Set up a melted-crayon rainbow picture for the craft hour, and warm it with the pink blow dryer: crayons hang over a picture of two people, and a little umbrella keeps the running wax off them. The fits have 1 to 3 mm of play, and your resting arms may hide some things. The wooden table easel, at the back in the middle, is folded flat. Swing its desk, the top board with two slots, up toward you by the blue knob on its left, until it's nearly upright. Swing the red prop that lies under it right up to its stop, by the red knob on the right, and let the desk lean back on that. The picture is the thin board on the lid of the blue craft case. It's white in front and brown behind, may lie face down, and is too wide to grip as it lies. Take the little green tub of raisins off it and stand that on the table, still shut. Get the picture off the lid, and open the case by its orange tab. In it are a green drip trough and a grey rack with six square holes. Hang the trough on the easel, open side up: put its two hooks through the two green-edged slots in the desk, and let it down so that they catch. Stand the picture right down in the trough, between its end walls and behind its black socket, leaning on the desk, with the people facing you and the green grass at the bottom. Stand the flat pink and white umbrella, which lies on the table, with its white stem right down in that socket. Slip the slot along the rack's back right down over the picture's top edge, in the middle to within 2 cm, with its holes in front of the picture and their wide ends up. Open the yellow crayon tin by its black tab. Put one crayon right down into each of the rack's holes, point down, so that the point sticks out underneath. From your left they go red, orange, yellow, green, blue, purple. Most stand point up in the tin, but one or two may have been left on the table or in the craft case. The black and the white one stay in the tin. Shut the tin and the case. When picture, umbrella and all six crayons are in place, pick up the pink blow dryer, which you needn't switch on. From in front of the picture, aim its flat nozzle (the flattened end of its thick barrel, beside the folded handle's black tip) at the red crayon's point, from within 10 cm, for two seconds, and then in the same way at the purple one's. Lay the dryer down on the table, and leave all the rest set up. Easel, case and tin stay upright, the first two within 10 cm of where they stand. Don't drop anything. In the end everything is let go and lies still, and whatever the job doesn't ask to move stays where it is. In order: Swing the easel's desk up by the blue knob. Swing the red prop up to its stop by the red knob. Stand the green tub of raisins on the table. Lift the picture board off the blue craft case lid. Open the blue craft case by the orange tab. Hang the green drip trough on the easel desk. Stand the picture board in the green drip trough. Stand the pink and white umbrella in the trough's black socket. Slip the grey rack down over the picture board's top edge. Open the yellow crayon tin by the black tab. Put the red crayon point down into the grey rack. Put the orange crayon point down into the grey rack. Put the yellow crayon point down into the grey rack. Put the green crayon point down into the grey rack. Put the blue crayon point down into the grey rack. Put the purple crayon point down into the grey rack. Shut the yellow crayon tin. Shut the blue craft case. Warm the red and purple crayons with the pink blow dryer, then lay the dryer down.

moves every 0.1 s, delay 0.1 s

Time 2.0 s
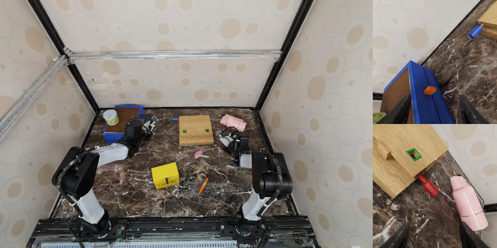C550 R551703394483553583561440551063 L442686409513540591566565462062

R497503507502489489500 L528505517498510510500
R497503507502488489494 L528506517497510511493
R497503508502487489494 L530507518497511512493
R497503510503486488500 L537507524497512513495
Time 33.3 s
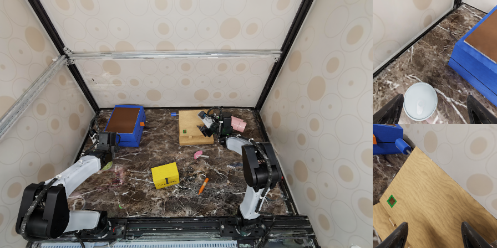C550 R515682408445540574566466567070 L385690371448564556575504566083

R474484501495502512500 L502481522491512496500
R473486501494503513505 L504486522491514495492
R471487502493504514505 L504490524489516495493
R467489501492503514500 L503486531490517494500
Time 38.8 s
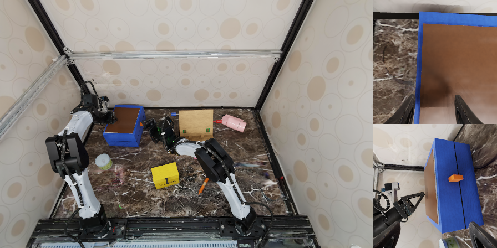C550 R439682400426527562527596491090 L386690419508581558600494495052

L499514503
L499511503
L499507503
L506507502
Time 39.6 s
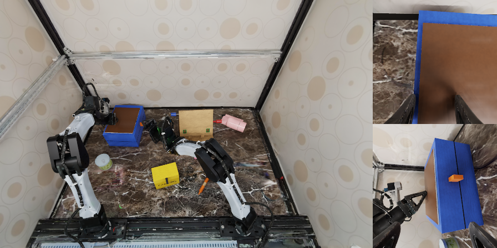C550 R439682400426527562527596491090 L387692420506580560600495496052

L524508497497501499500
L524508496497501498500
L525508496497501498500
L525508495497501498500
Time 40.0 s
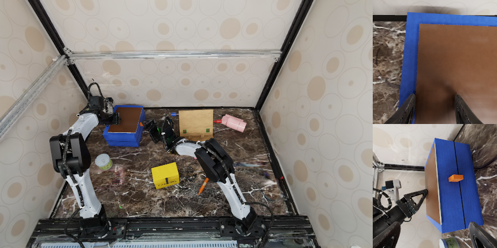C550 R439682400426527562527596491090 L392692421506579561600496496052

L526508495497501498500
L526508495496501498500
L525508495496501498500
L519508494496501499500
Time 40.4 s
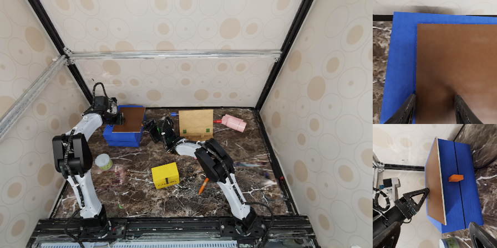C550 R439682400426527562527596491090 L397692421506579561600495496052

L513508494497500499500
L504496494497500499500
L499485494497500499500
L496471494496500499500
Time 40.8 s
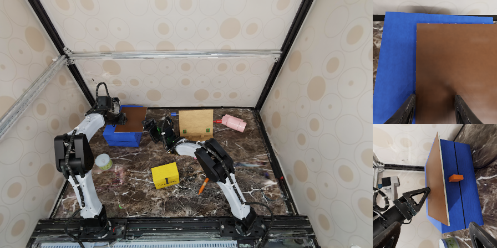C550 R439682400426527562527596491090 L400692421506580560600495496052

L493456496
L492449497
L490453493
L492463490496502498500
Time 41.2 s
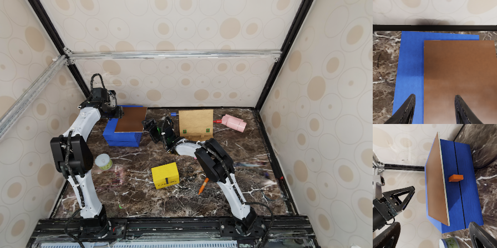C550 R439682400426527562527596491090 L397678422505579562600496497052

L494471489494502498500
L499489490493503498500
L502504492492503498500
L504521494491503498500
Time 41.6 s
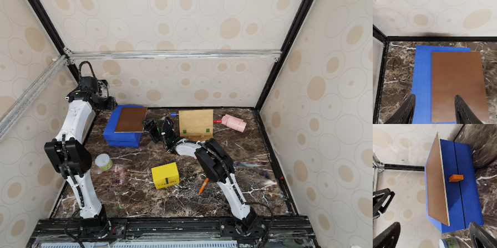C550 R439682400426527562528596491090 L394662421505576564600496498052

L504524496492502498500
L503520500494502498500
L503519501494502498500
L502517500495502499500
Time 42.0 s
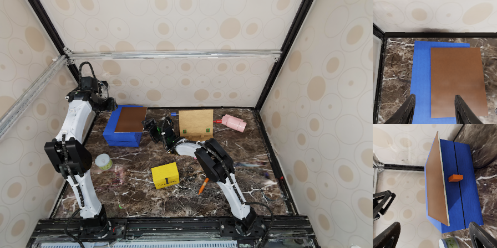C550 R439682400426527562528596491090 L395664419506579561600495497052

L501510500497501499500
hold
L500495501
L500496501
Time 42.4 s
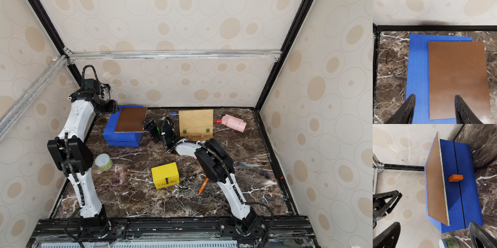C550 R439683400426527562528596491090 L396669419508582557600494496052

L499496501
L499496501
L499496501
L499496501
L500496501
L500497500
hold
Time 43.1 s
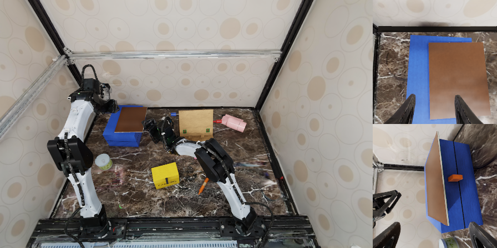C550 R439683400426527562528596491090 L395668419508581558600493496052

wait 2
R492500508502498502500
R485502516503496504500
R478502521505496506500
R476508522505496506500
R479512519504497505500
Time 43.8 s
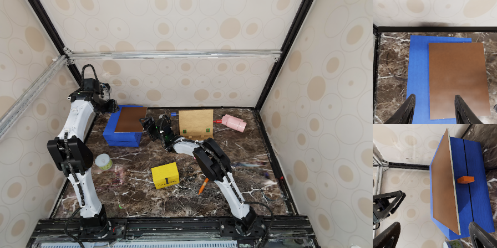C550 R434681403423522560524597495090 L395668419508581558600494496052

R479510516504498505500
R480504516505499506500
R479501516505499506500
R485502512504499505500
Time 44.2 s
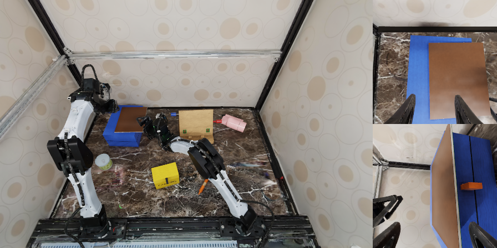C550 R429683407422518560521598498090 L395668419508581558600494496052

R491505507502499503500
R496506503
R496505503
R496506503501500502492
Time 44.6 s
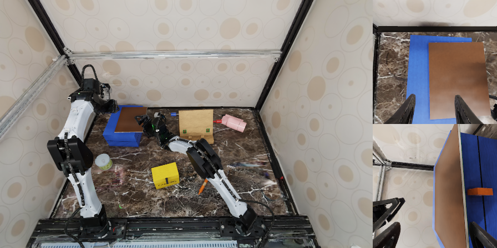C550 R427683409421515559519598500090 L395668419508581558600493496052

R496505503501500502492
R496505502501500502484
R498504502500500501484
R499501501500500501484
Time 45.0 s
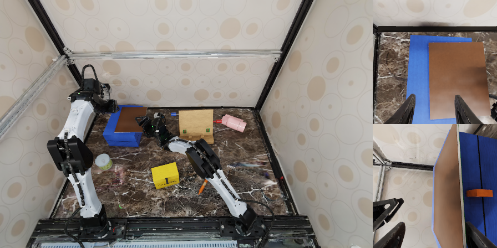C550 R426685410421514560518598501074 L395668419508581558600494496052

R500497501500500501484
R500496500500500501484
R500498500500500500484
R500499500500500500484
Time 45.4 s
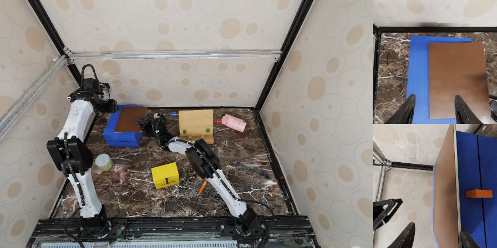C550 R426685410421514560518598501049 L395668419508581558600494496052

R500499500500500500484
R500499500500500500484
R500499500500500500484
R500499500500500500484
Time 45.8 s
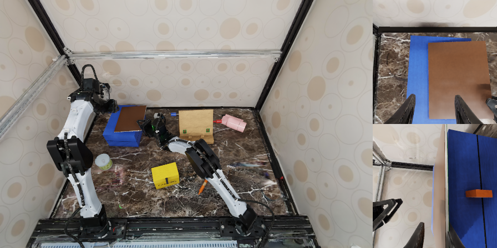C550 R426685410421514560518598500024 L395668419508581558600494496052

R500499500500500500487
R500499500500500500490
R500499500500500500493
hold
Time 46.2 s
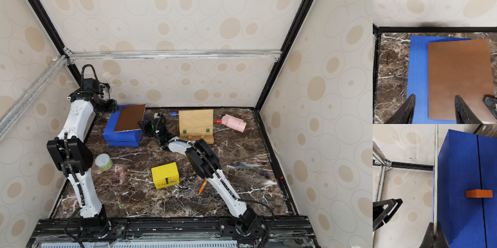C550 R426685410421514560517598500004 L395668419508581558600494496052

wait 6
R501487499
R503474499
R516473492500501500498
R529471485
